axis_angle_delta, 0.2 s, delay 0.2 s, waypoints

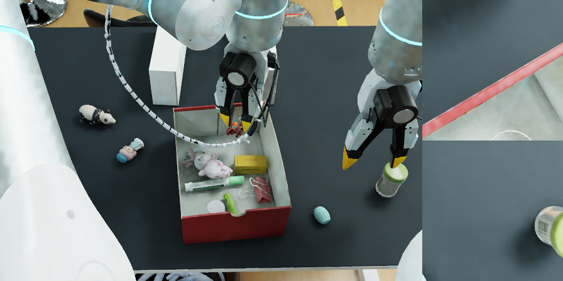R 603 -255 135, 0 0 -100, 5 -100 0, 77. L 734 -20 89, 2 0 -100, -39 -92 -1, 26. Camera 91 41 843, 62 -1 -78, 0 -100 1

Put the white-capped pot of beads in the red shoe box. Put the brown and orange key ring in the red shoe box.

right position: 1.4 -7.8 -3.0; rotation: 0.00 -0.06 -1.00 2.0; gripper: 7.7
left position: -0.1 -0.5 -6.4; rotation: 0.13 0.98 0.12 0.7; gripper: 0.0
